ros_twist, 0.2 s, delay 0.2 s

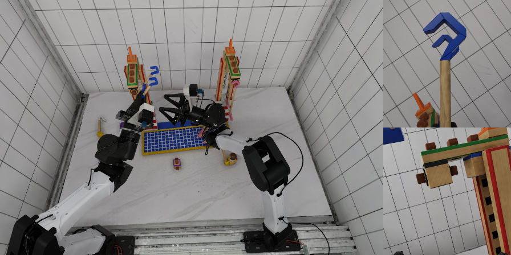R 425 73 304, 24 92 30, 96 -17 -23, 75. L 365 130 416, 87 -28 39, -2 -83 -55, 6. Camera -99 -2 933, 55 -2 -83, -4 -100 0

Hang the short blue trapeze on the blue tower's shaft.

right_twist: {linear: {x: 0.001, y: 0.000, z: -0.002}, angular: {x: 0.01, y: 0.01, z: 0.00}}
right_gripper: {position: 0.076}
left_twist: {linear: {x: 0.054, y: 0.012, z: -0.103}, angular: {x: 0.20, y: -0.03, z: 0.09}}
left_gripper: {position: 0.000}
